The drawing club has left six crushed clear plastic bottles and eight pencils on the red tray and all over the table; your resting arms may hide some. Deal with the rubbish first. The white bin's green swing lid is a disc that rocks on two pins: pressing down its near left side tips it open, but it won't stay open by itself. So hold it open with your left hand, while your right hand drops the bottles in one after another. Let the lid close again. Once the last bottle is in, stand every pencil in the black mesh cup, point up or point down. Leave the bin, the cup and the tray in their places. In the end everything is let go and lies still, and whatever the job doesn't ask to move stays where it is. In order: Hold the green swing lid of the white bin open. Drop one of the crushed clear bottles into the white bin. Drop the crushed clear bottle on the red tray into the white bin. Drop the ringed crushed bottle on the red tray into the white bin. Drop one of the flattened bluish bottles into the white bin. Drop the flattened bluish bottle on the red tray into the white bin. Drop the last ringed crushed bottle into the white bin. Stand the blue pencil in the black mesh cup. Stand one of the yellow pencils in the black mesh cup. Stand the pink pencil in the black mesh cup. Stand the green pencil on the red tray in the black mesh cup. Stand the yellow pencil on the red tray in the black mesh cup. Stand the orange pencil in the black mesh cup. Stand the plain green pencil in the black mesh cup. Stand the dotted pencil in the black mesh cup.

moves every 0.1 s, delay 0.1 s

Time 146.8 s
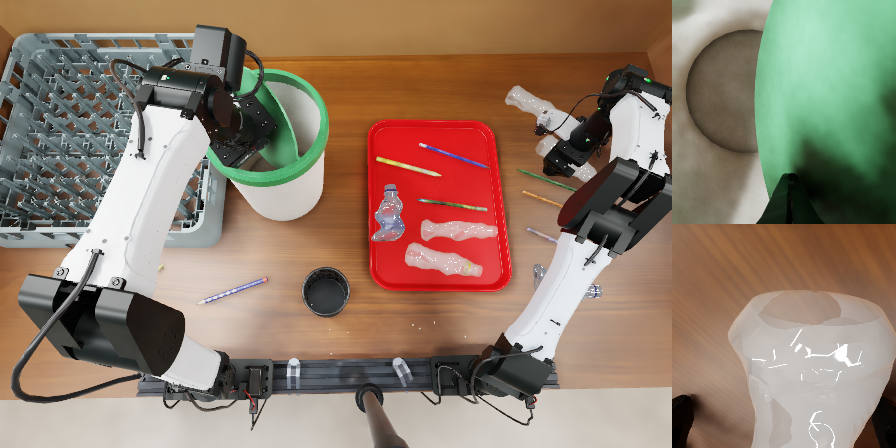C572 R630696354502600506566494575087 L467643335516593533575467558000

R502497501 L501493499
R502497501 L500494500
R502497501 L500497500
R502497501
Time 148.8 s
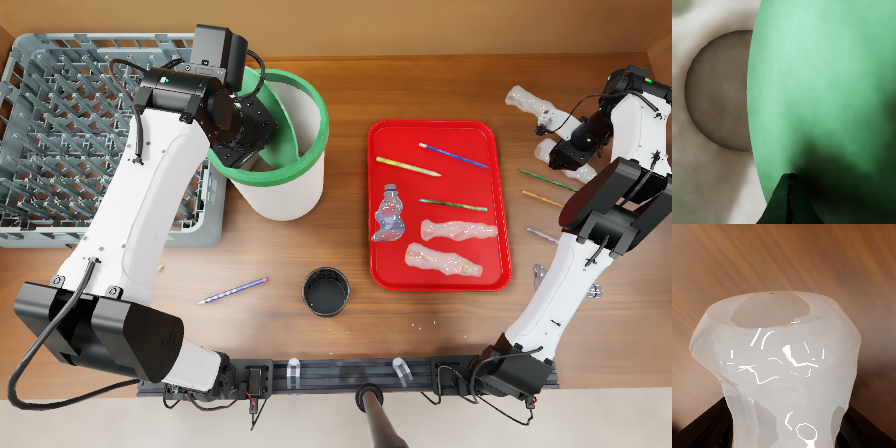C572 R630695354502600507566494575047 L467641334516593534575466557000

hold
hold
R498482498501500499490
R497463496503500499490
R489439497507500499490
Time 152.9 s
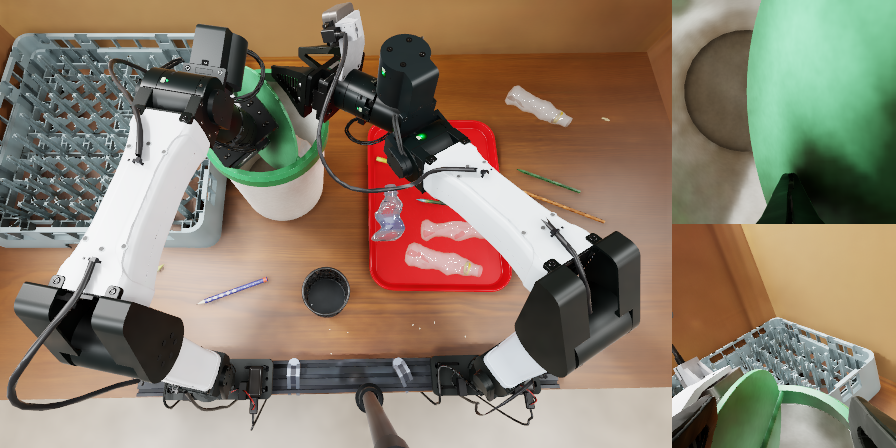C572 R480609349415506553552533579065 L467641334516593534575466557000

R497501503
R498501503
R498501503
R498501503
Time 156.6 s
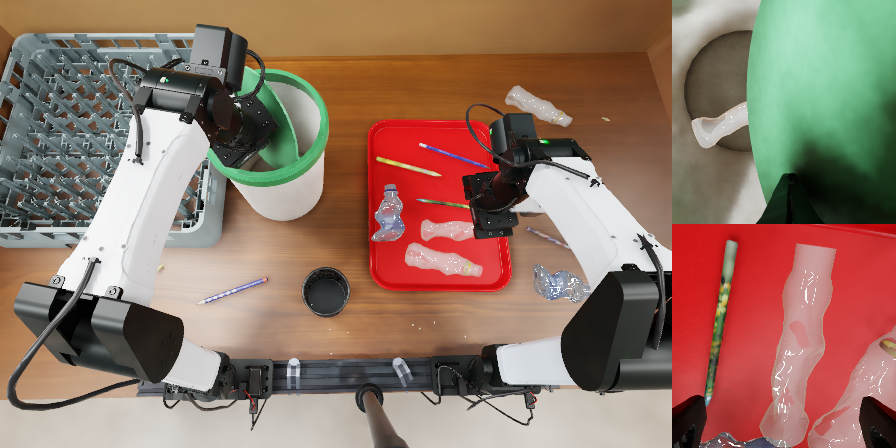C572 R568675311501600501509501400075 L467641335516593534575466557000

R507502498498508499500
R505500499500506499500
R505501498500505499500
R505501498500504499500
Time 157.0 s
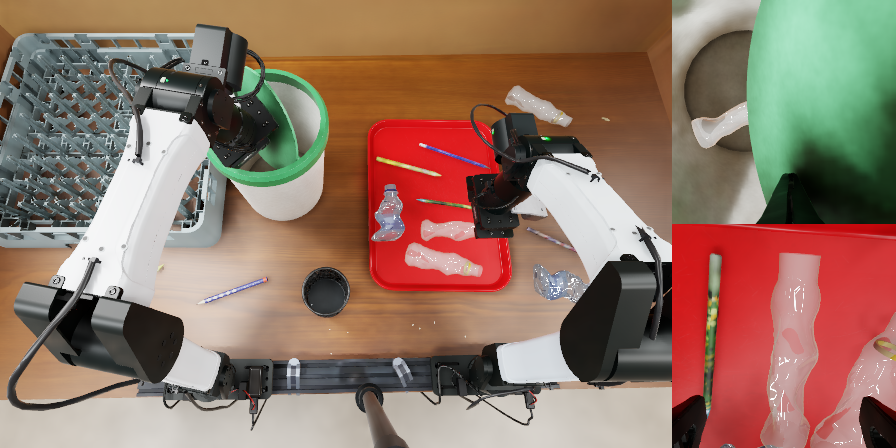C572 R569675310501600499504499400075 L467641335516593534575466557000

R505501498499503499500
R505501498
R503501498
R502501498
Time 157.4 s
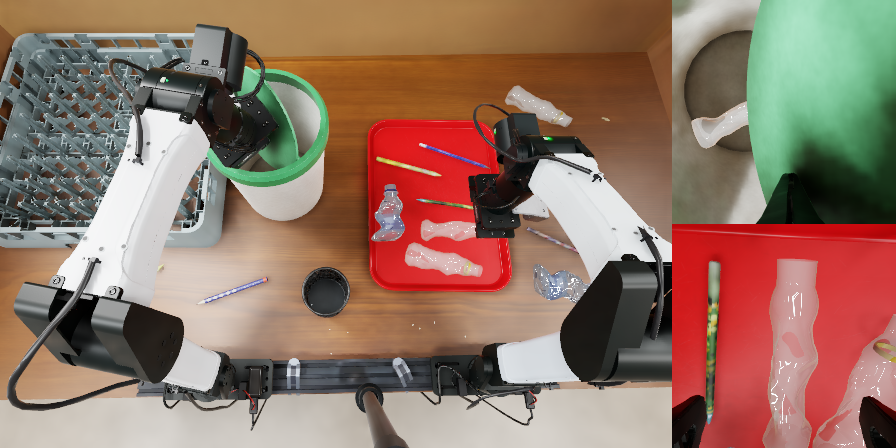C572 R570675310501600499501498400075 L467641335516593534575466557000

R501501498
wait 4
R499515498
R499529497499500501500
R499543493
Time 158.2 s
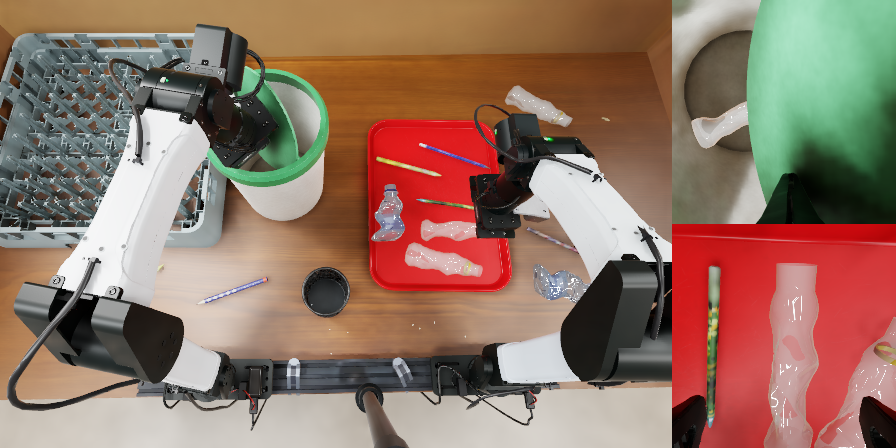C572 R571677311502600499501499400075 L467641335516593534575466557000

R499549490497500502500
R499541491497500502500
R498532492497500502500
R497518495499500502500
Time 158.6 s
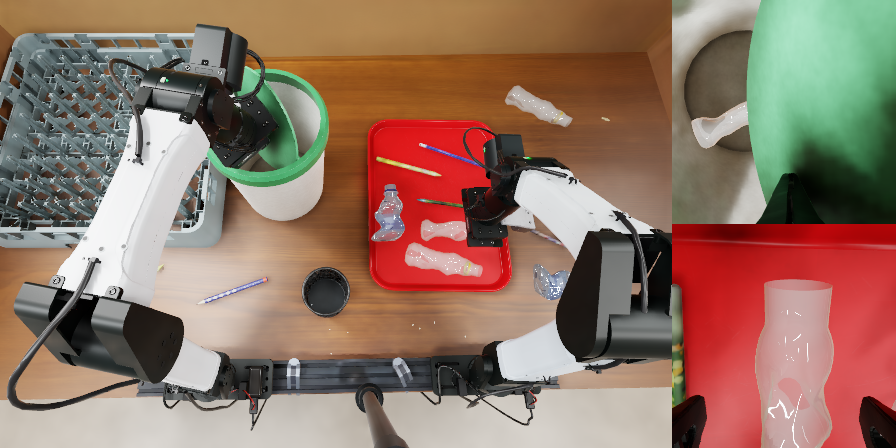C572 R571691310502600498500498400075 L467641335516593534575466557000

R496510497
R496505498
R496505498
R497505498
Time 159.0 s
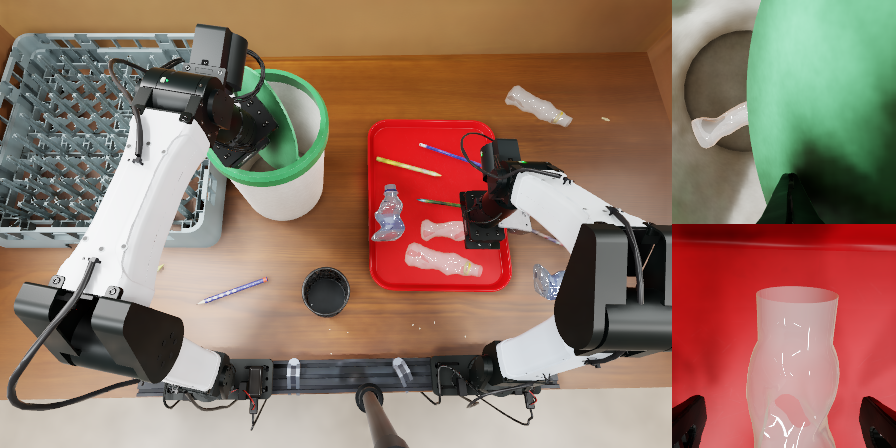C572 R571693310502600498500498400075 L467641335516593534575466557000

R497504498
R496504498
R496504498
R497504497
R497503497
R498502499
hold
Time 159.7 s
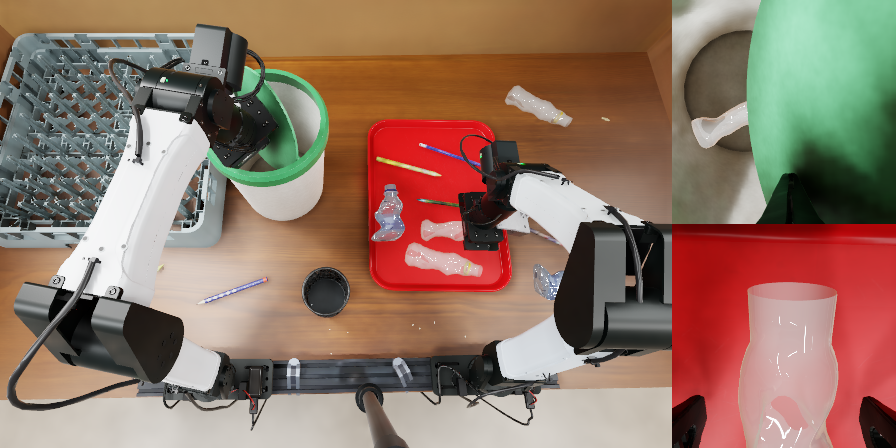C572 R571694309500600497500497400075 L467641335516593534575466557000

hold
hold
hold
R500500500500500500460
R500500500500500500460
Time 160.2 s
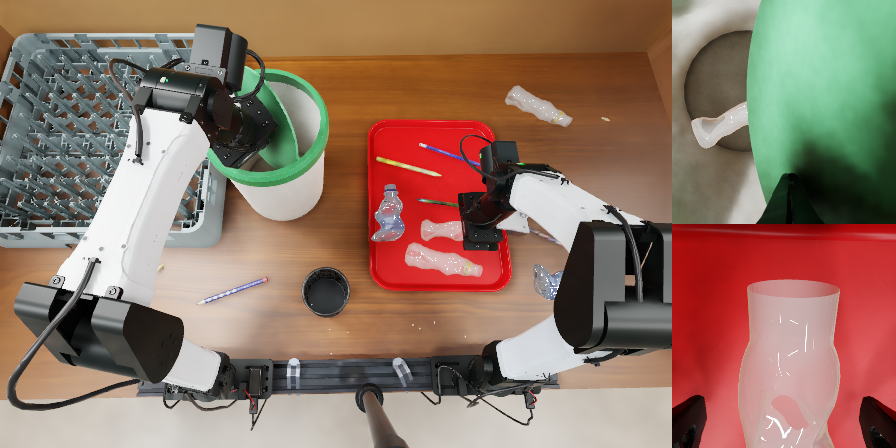C572 R571694309500600497500497400065 L467641335516593534575466557000

R500500500500500500460
R500500500500500500464
R500500500500500500469
R500500500500500500470
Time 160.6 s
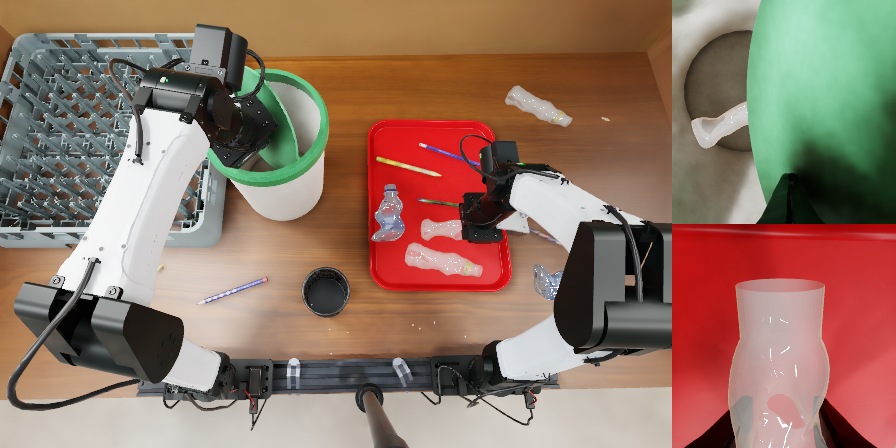C572 R571694309500600497500497400031 L467641335516593534575466557000

R500500500500500500470
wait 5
R499482503502499500490
R498463506504498499490
R489446515510491498490
R482431533520485497490
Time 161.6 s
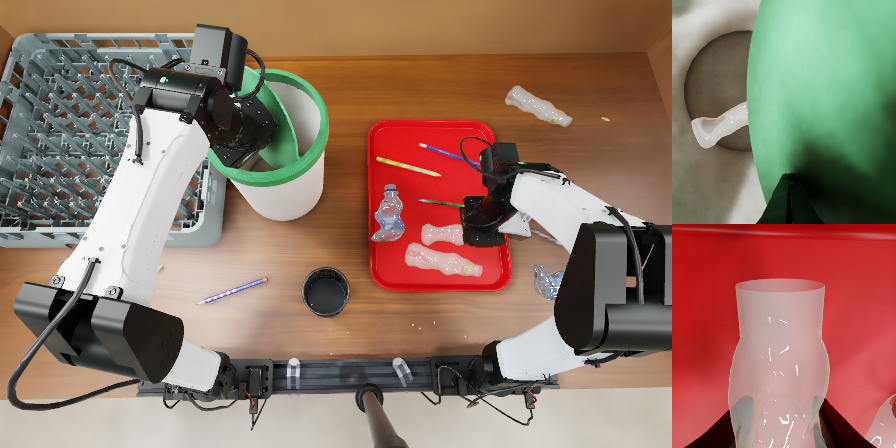C572 R570690307500600494501494400031 L467641335516593535575466557000

R468425546531475496490
R461424550538469494490
R457420548541465493490
R458415543541463492490
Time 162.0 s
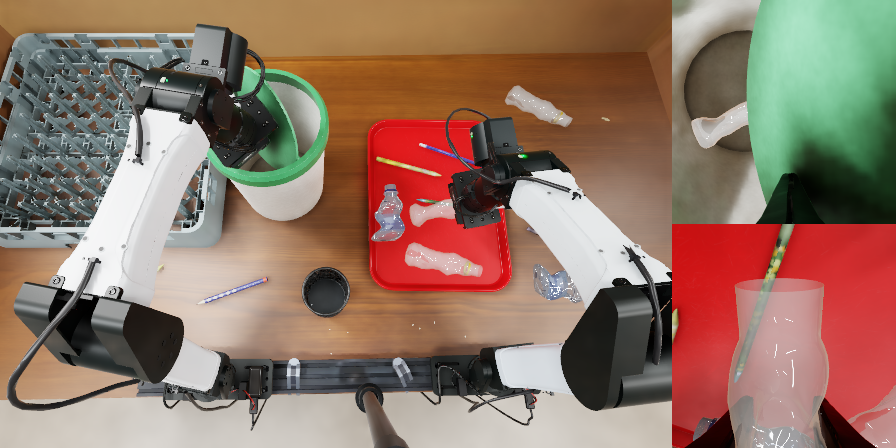C572 R559673318499597522524522405031 L467641335516593535575466557000

R458411538540462491490
R457408535541461491490
R458406533541460490490
R459405530542460490490
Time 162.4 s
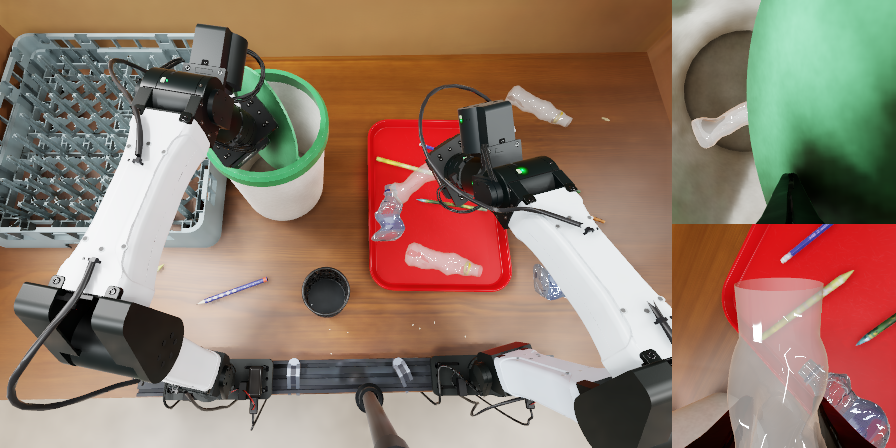C572 R544650331487581557556554437031 L467641335516593535575466557000

R456418532538459489490
R453432534535458488490
R448432532536457488490
R443432528537456488490
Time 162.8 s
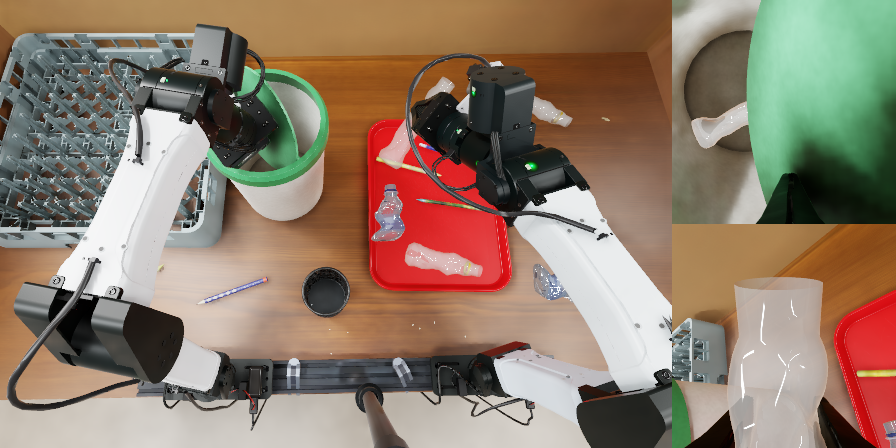C572 R532629344467556576576564486031 L467641335516593535575466557000

R436428521539456489490
R430423517541456491490
R420434509539458492490
R415446505536461493490
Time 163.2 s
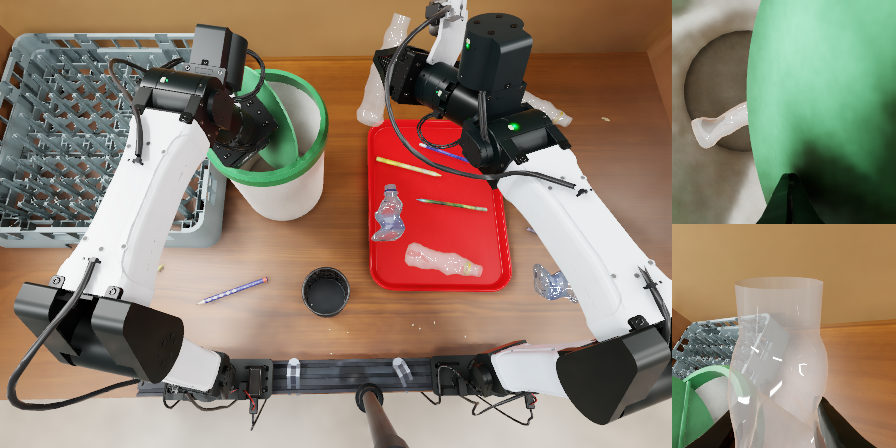C572 R510608356436528572574550546031 L467641335516593535575466557000

R414468496529469494490
R417483490524476495490
R436501485517485497490
R454511485512491498490
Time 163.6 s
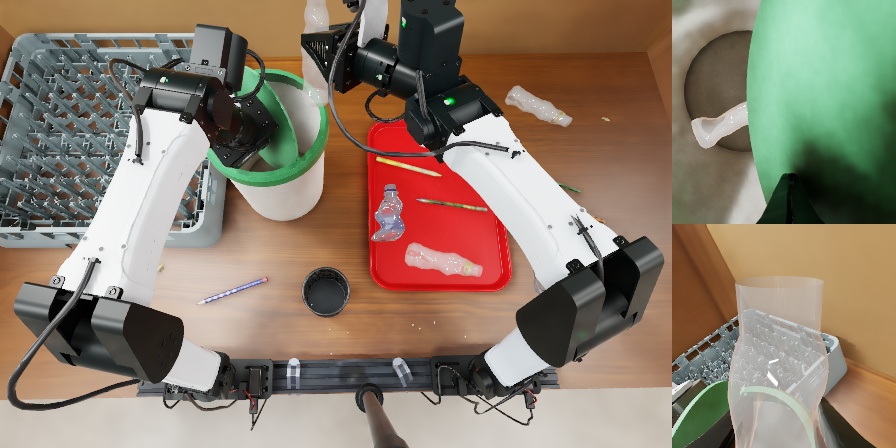C572 R486606356420517557559534573031 L467641335516593535575466557000

R477515487508496499490
R489523490503499498490
R501511494501502499490
R508493496501503500490
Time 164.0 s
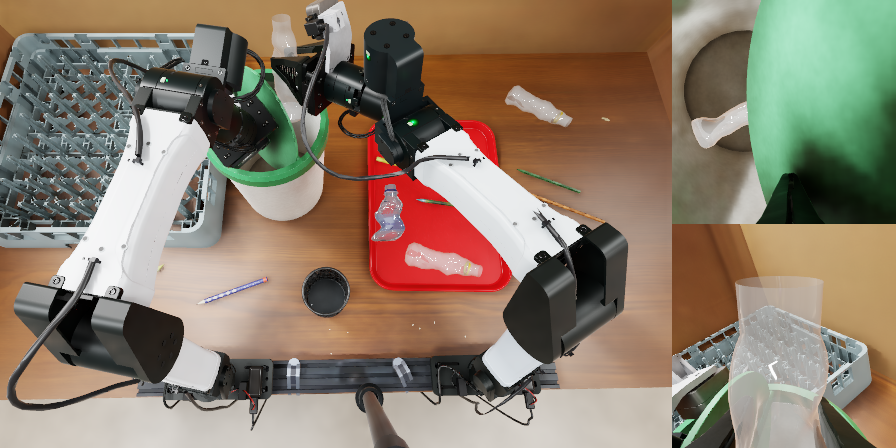C572 R477613351416515553555530578031 L467641335516593535575466557000

R508483497503503501520
R506480496504502502520
R505480495504501502517
R504479494504501502500
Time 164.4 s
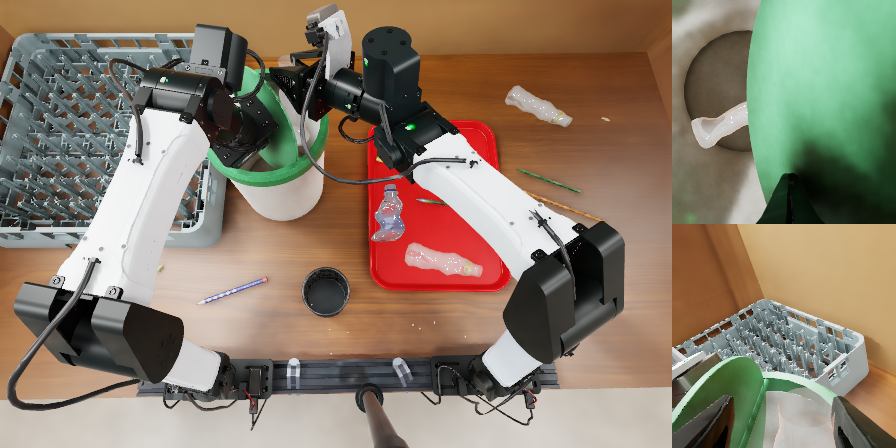C572 R477615352417516553556530578049 L467641335516593535575466557000

R504478494504501502500
R504478494504501502500
R504479495504501502500
R503485497503501501500
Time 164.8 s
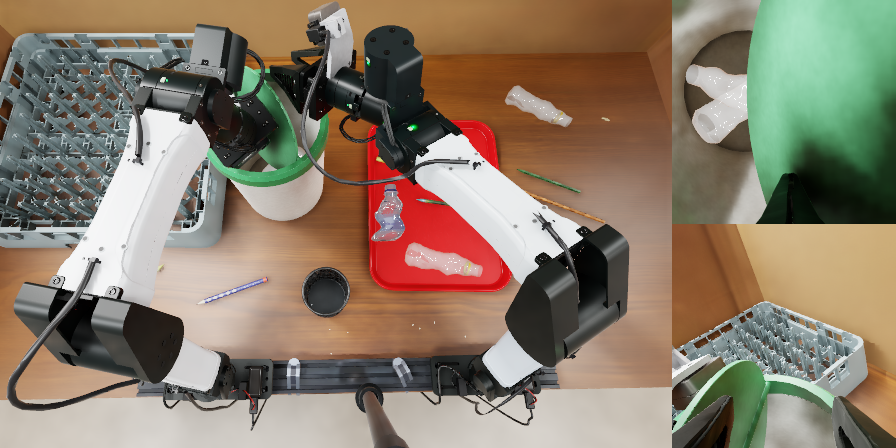C572 R478612351417514554556529578049 L467641335516593535575466557000

R501493499
hold
hold
hold
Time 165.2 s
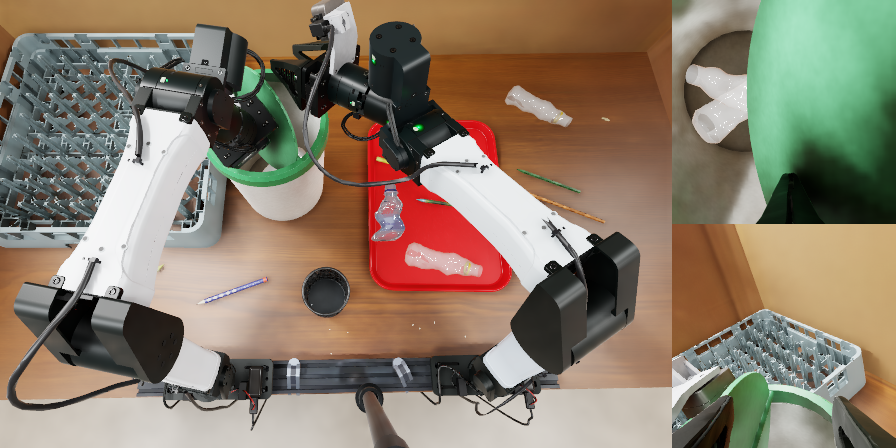C572 R479609350418512555556528578049 L467641335516593535575466557000

hold
R515494493501500500500
R531487486503500500500
R548492475502500499525
R557500470502499497525
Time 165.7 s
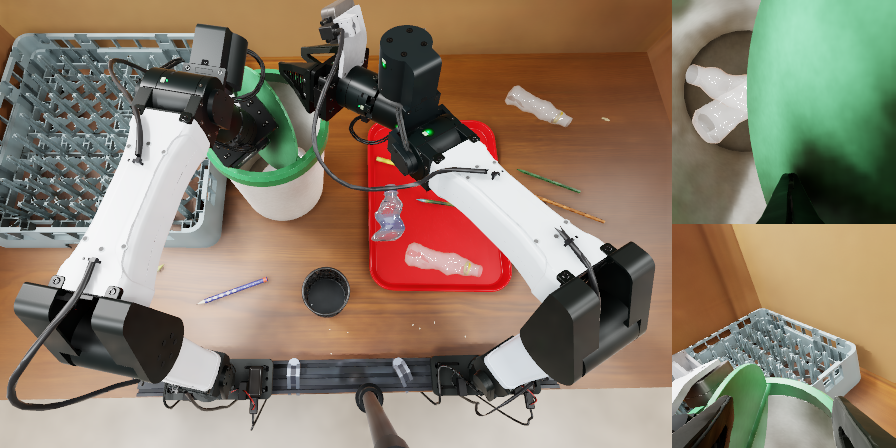C572 R487607347419512558558527576062 L467641335516593535575466557000

R553520464498496490512
R546538461495493484500
R542549459493488477500
R542552457494484472500
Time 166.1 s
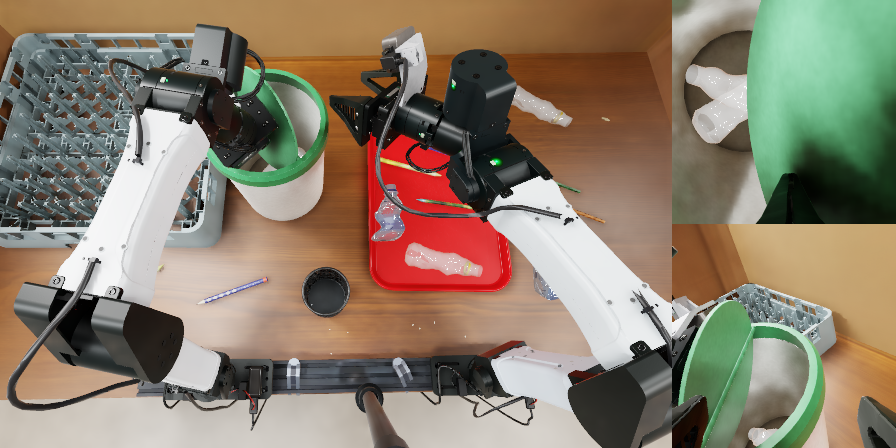C572 R504614337422526556562526574073 L467641335516593535575466557000

R542548460496481469500
R541545465499480467500
R539550470498477466500
R540557475496475465500
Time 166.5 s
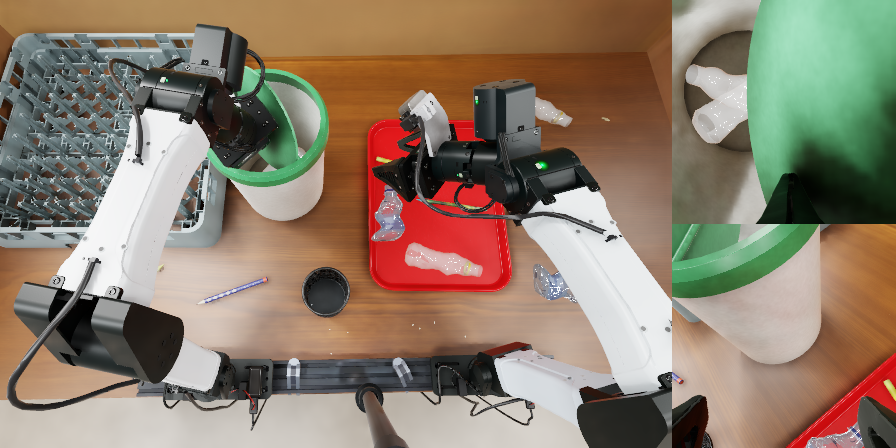C572 R521635320431563535559521578073 L467641335516593535575466557000

R540565471493473463500
R541571465490472461500
R543564463491472461500
R546564461489474460500
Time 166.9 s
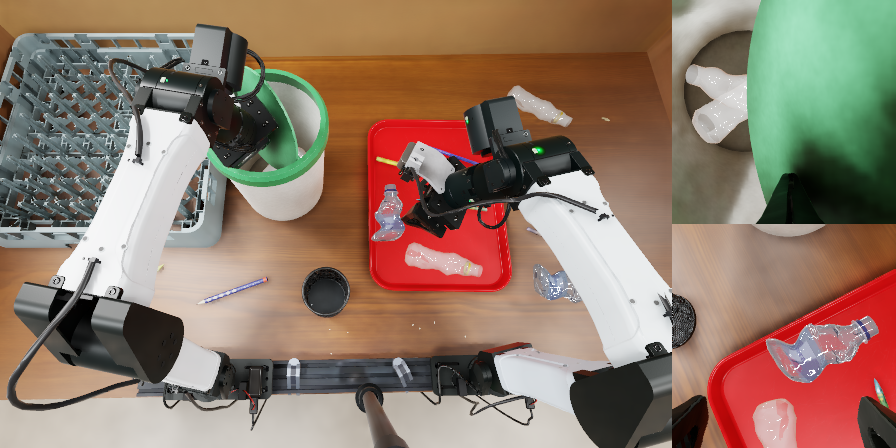C572 R534654307455588511544512589073 L467641335516593535575466557000

R542558466488477464500
R538551471489481468500
R531536482493488476500
R525526488496493482500
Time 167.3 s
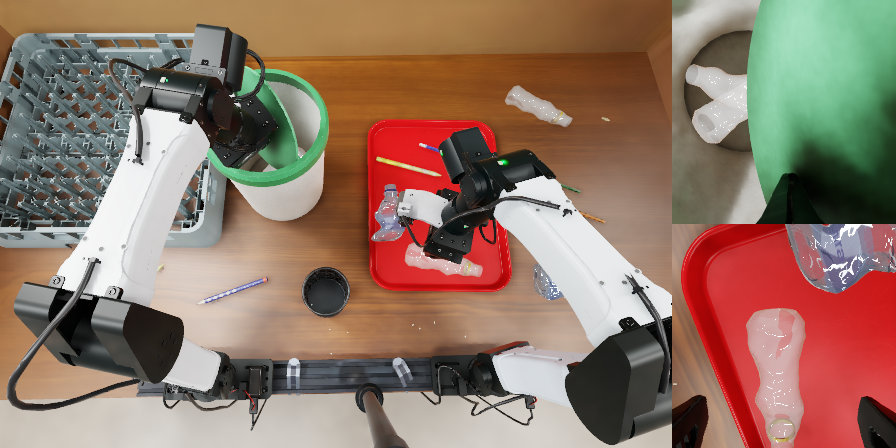C572 R547670296490599495527507596073 L467641335516593535575466557000

R516517494497496489500
R508512495497497493500
R503510497497498497500
R500509496497498498500
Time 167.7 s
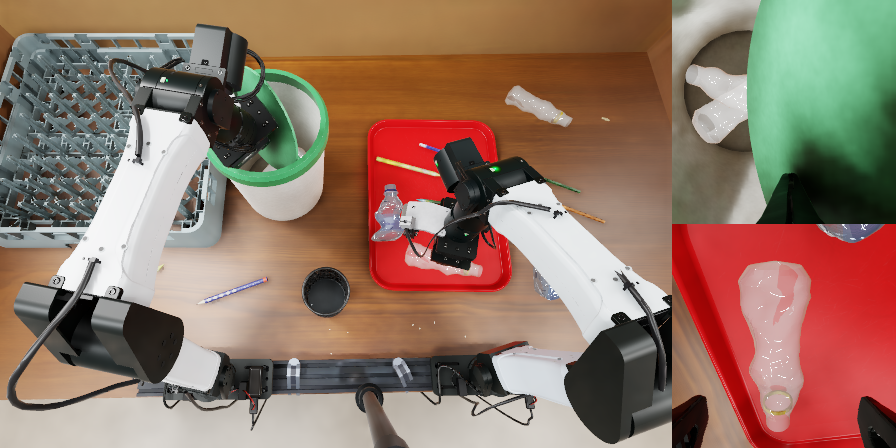C572 R552672295499600495525505597073 L467641335516593535575466557000

R499509496497498499500
R499510496496499499500
R499508496496499499500
R499506497
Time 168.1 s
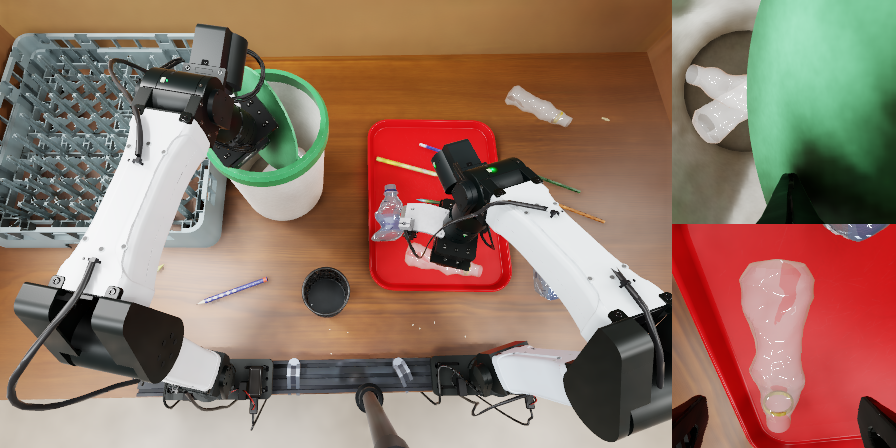C572 R552673295500600493525507597073 L467641335516593535575466557000

R499503498
hold
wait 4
R500514499
R501527497
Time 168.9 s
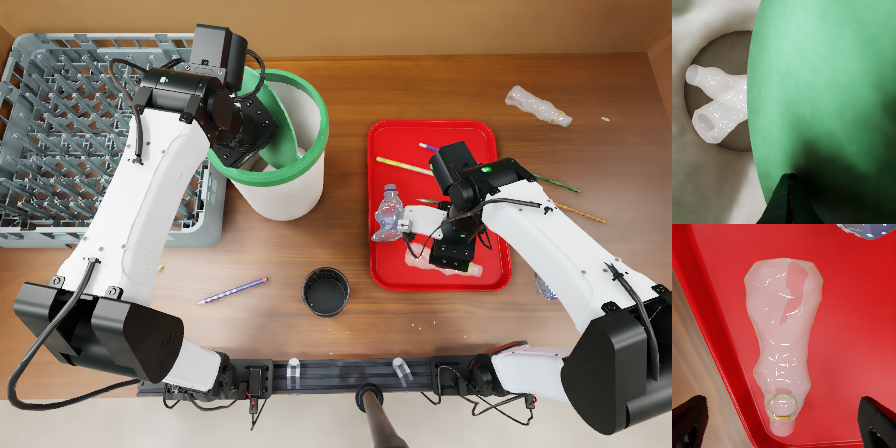C572 R551675294501600492524507597073 L467641335516593535575466557000

R502539493
R503543491
R502535492
R502526492
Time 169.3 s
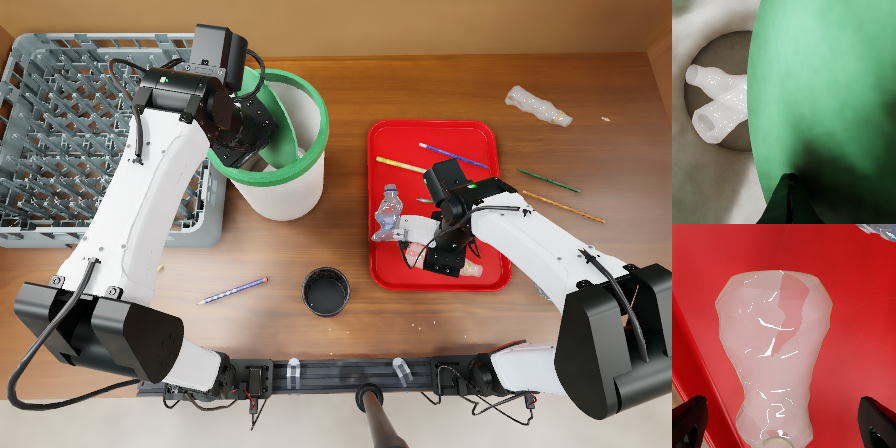C572 R552688294501600493524507597073 L467641335516593535575466557000

R501514497
R500507500
R500502501
hold
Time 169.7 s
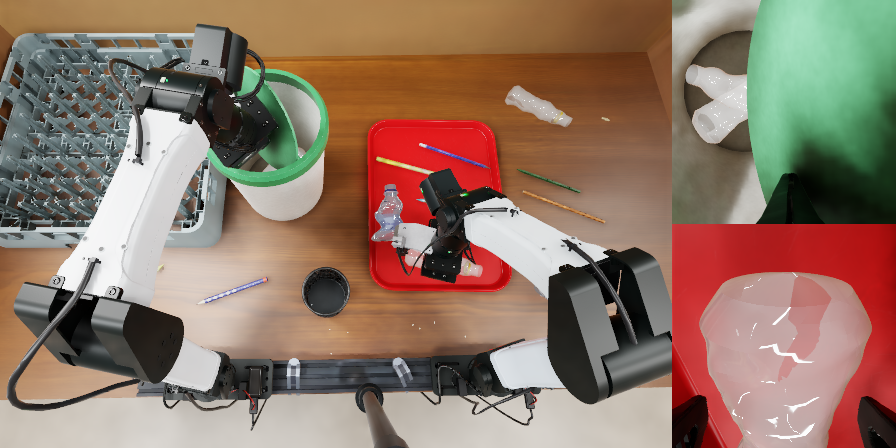C572 R552693292501600492524508597073 L467641335516593535575466557000

hold
hold
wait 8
R500499501500500500460
R500500500500500500460
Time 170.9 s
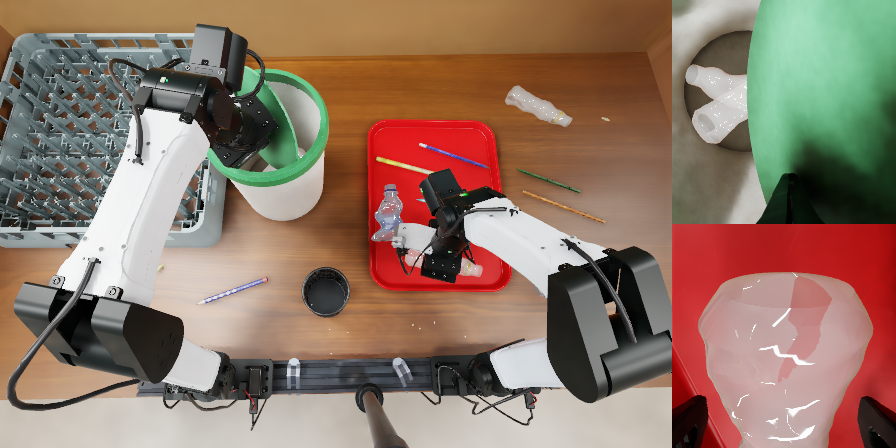C572 R552693292501600491524508597054 L467641335516593535575466557000

R500500500500500500460
R500500500500500500460
R500500500500500500460
R500500500500500500460
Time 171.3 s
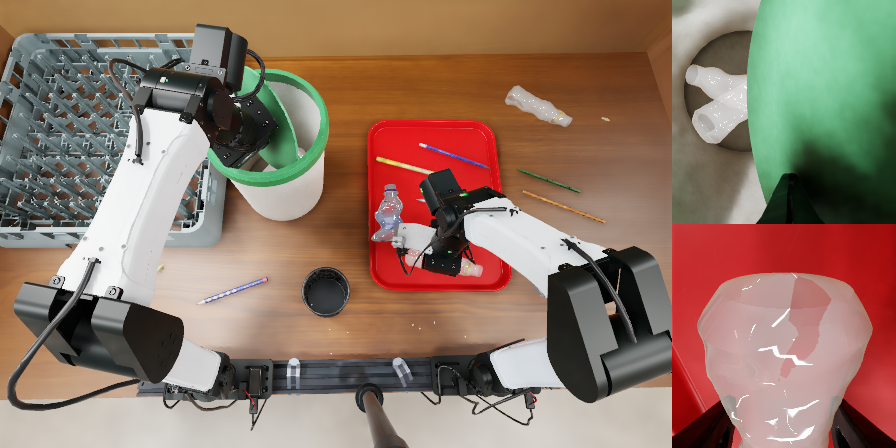C572 R552693292501600491524508597046 L467641335516593535575466557000

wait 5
R499483503502500501490
R497467507503501501490
R494451515509506505490
R489441525516511509490
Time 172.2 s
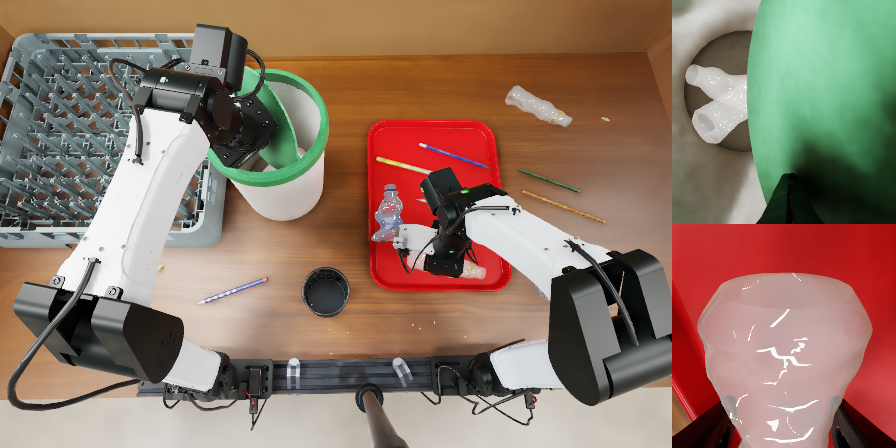C572 R552689291502599489524510597046 L467641335516593535575466557000

R485438528519515516490
R481438531519517521490
R479431535518517526490
R477424537517516530490
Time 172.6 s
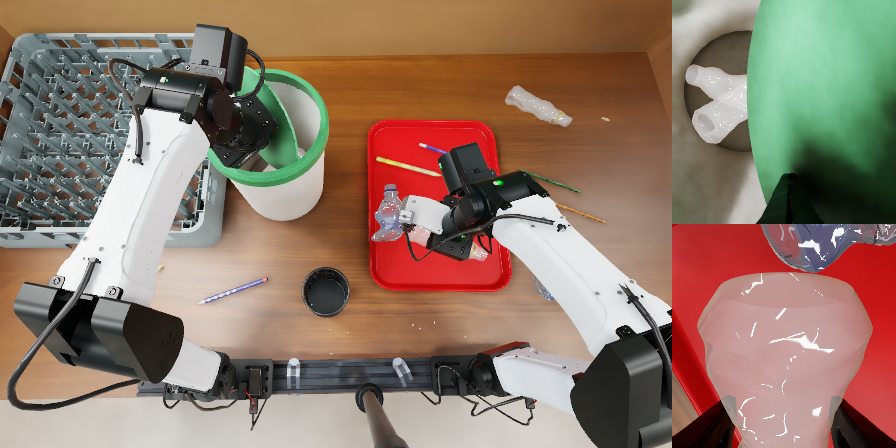C572 R548672301489599509535495594046 L467641335516593535575466557000

R475426540513514532490
R474431540509513532490
R474431542508511533490
R474430544508510534490
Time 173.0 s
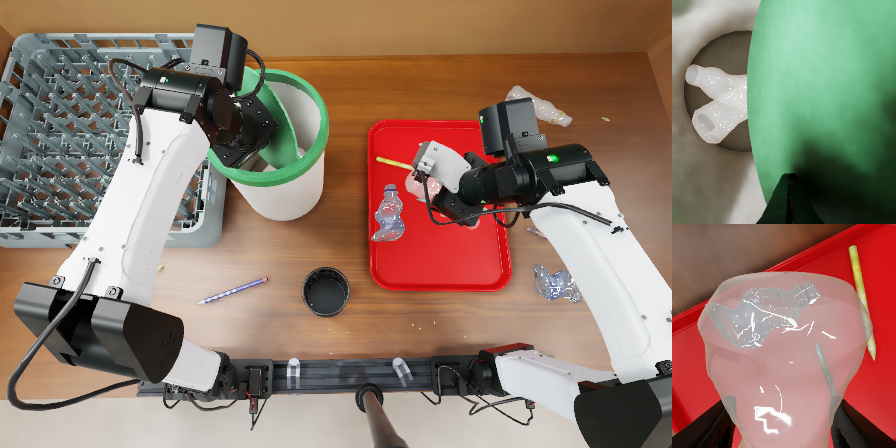C572 R542648317462588530551494585046 L467641335516593535575466557000

R474427543508509534490
R474422542509508534490
R467421537508506535490
R461422533507504535490
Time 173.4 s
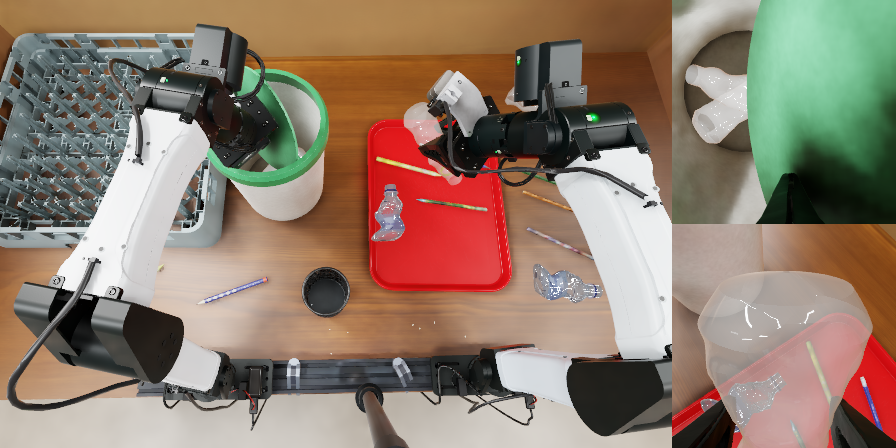C572 R535629331443570543559499581046 L467641335516593535575466557000

R455427531505504535490
R452431530503504535490
R443447526500505534490
R438462525497507532490
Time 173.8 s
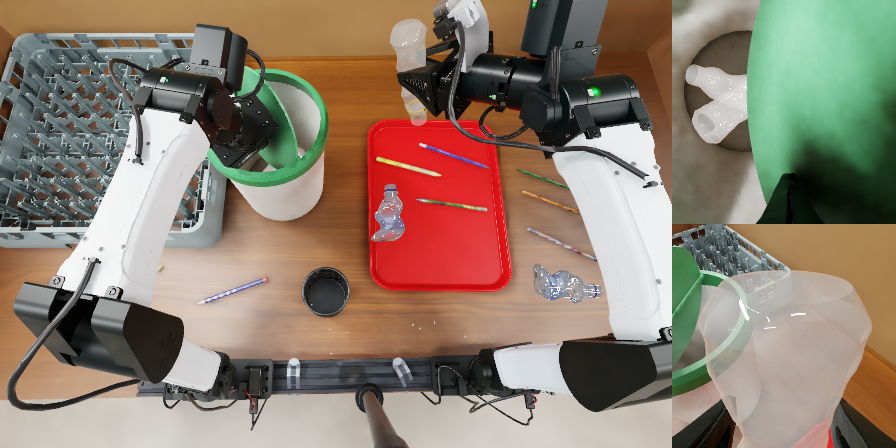C572 R520602348426535557562506578046 L467641335516593535575466557000

R430486517493506527490
R428508513489506522490
R432530509488506515490
R438539506489506510490
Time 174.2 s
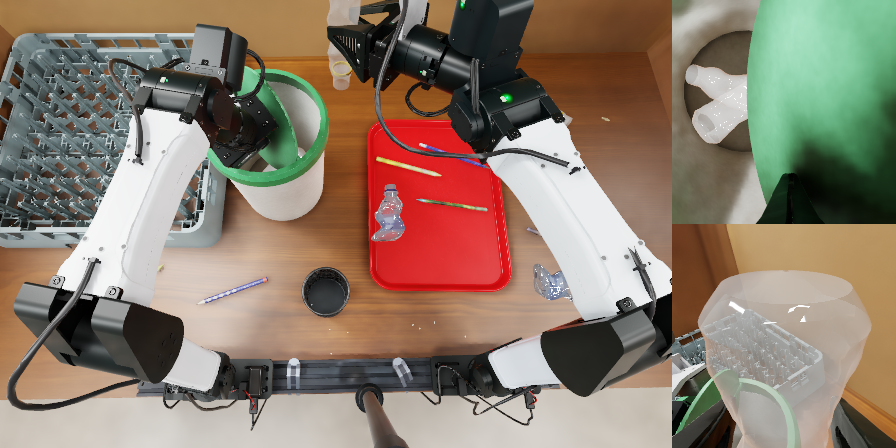C572 R496595351419514557558518579046 L467641335516593535575466557000

R456544502490506505490
R471544499493506503490
R488538498495505502490
R496533498495504501490
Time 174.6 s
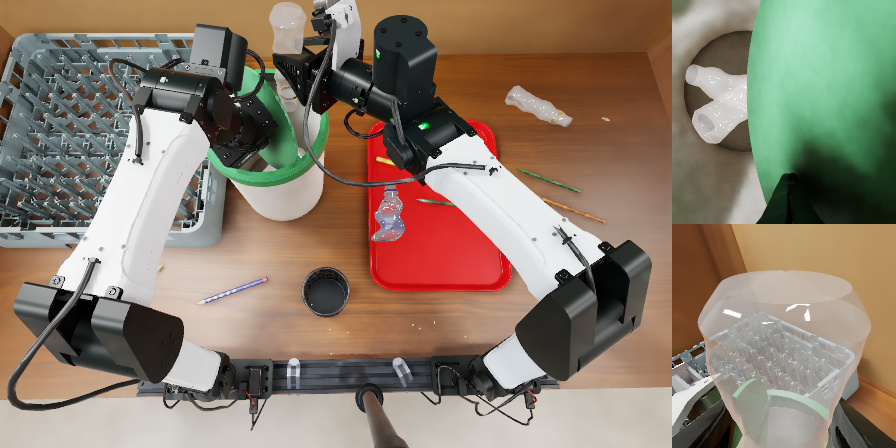C572 R480607350419512557558526577046 L467641335516593535575466557000

R504512498498503500490
R509492498502503501490
R508487498502502501520
R507487498502502501520
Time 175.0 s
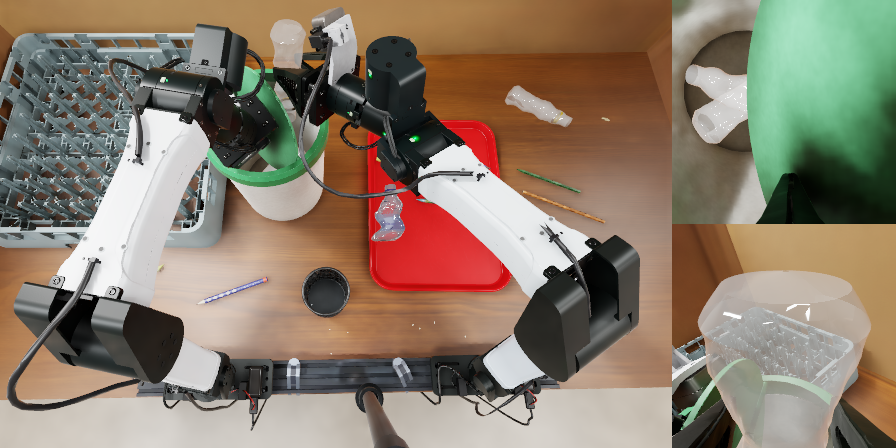C572 R479612349420513559560527575047 L467641335516593535575466557000

R506487497502501501517
R506487496502501501500
R505487496502501501500
R505487496502501501500
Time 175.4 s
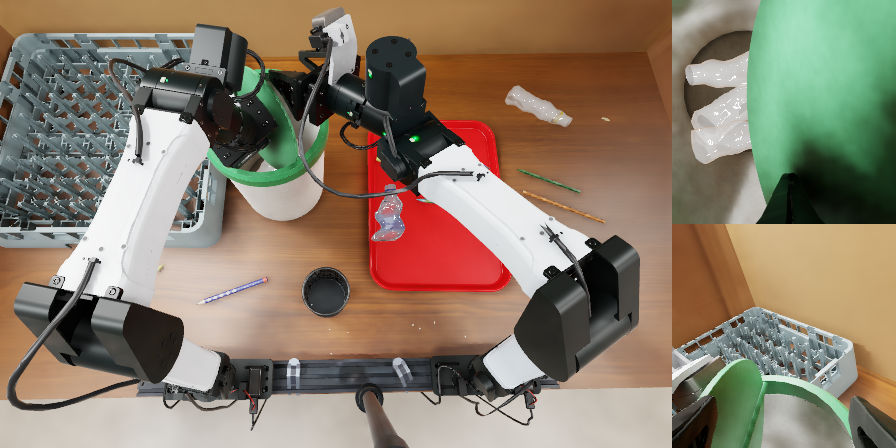C572 R479612350420513559560527575065 L467641335516593535575466557000

R505487496502501501500
R504488497
R503493498
hold
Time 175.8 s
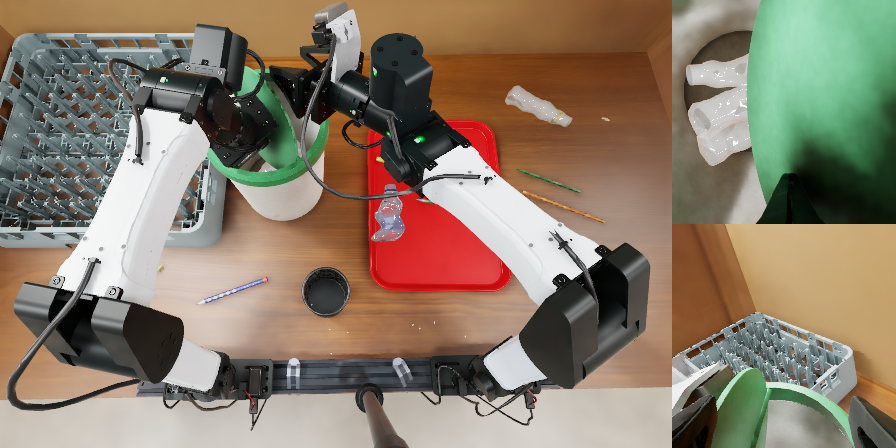C572 R480608348420511559560526576065 L467641335516593535575466557000

R500503501
R500503501
R500503501
R500502501
R500502501
R500502501
R500503501
R500502501
R500502501
R516496493501500501500
R532490485502501501500
R552495475498505503527
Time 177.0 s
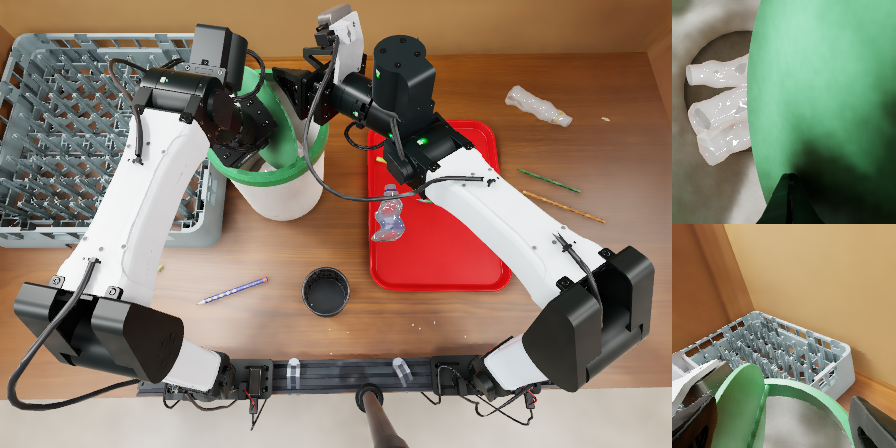C572 R483610348421513560561527574065 L467641335516593535575466557000

R561497468495507505527
R564512465489512506513
R564525467484515507500
R564536469480518507500
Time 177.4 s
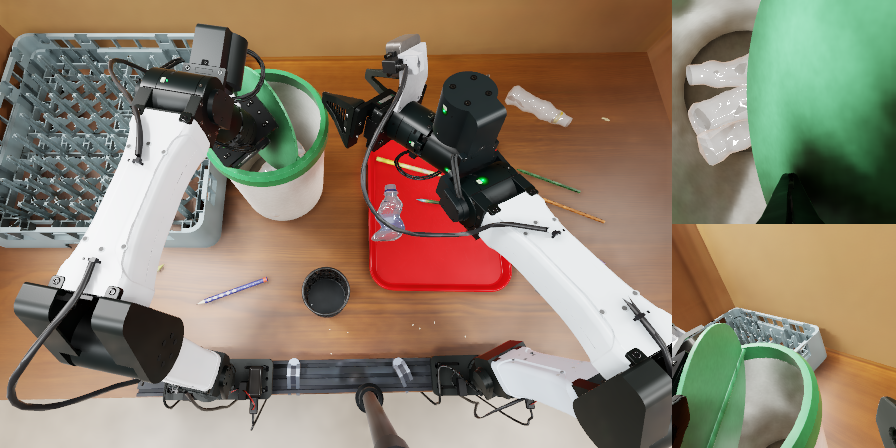C572 R507613336430517569570534563091 L467641335516593535575466557000

R566538471479521508500
R567536472478523509500
R567535472478524509500
R565535472478524510500
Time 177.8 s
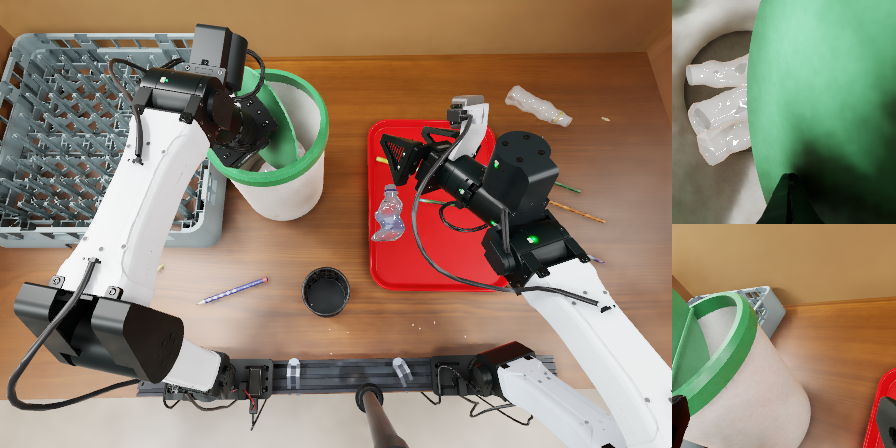C572 R528626327444531577579548538091 L467641335516593535575466557000

R563536471477523510500
R562536471477524510500
R561534471477524510500
R561531473478524509500
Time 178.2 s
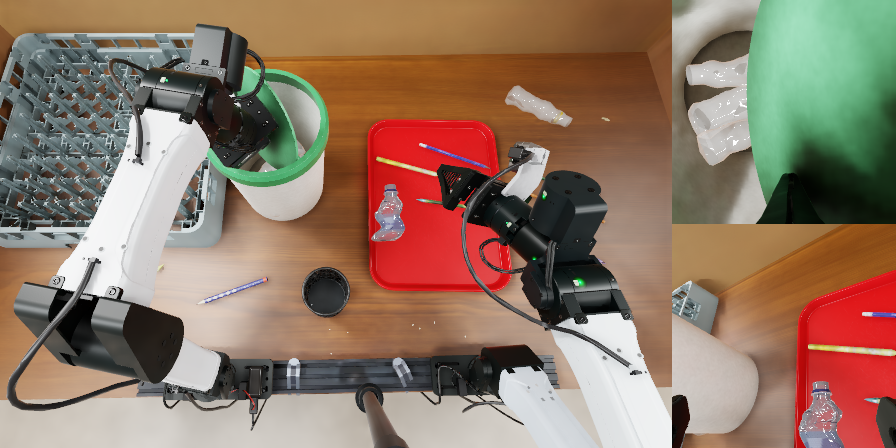C572 R552639316466550580582558498091 L467641335516593535575466557000

R561528476478523507500
R562531475476523507500
R564530476475524506500
R566524477477525505500
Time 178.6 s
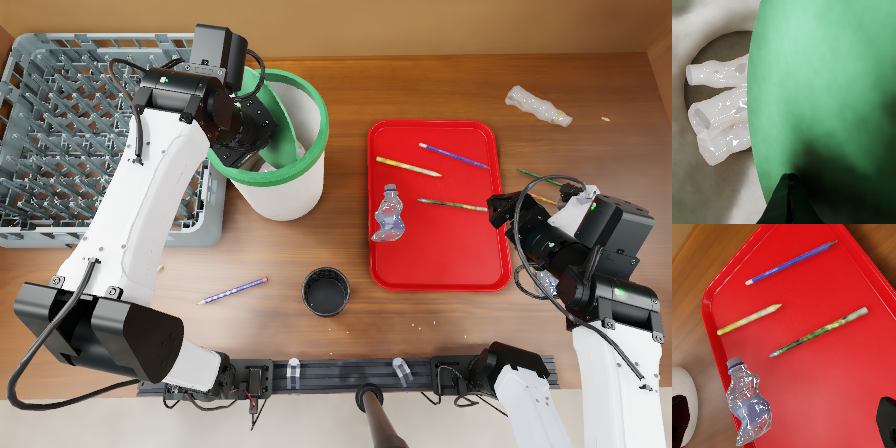C572 R576653304487573567569555453091 L467641335516593535575466557000

R567522477478525505500
R569522475476528505500
R572523474475530505500
R573524473473531504500
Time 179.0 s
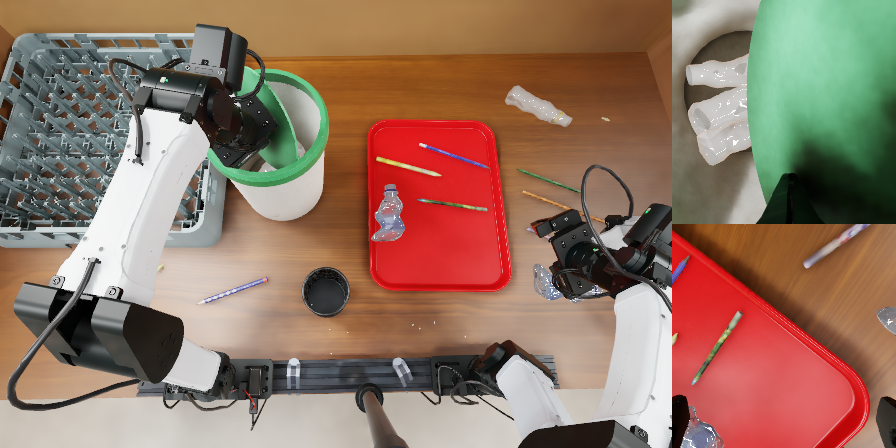C572 R597665293496590543543540419091 L467641335516593535575466557000

R573526471471531503500
R564522474474528502500
R556519477477525501500
R543512485483519499500
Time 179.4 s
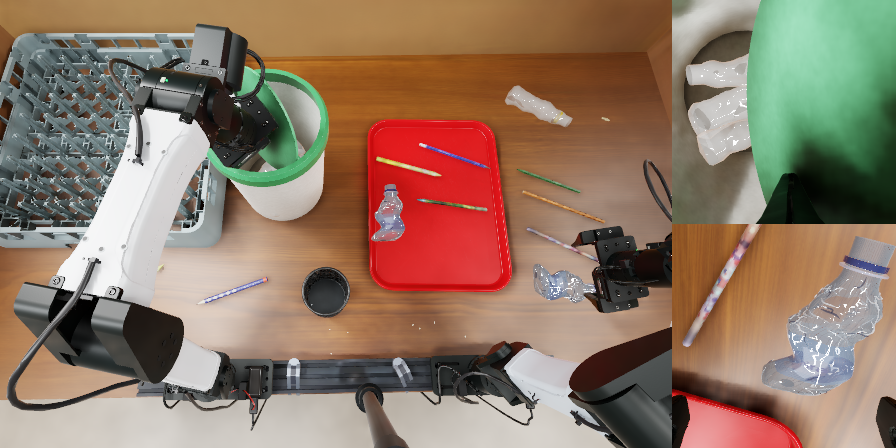C572 R620675283499599511510511401091 L467641335516593535575466557000

R535508491488514497500
R523503496493509497500
R515500499496506498500
R510499501498504499500
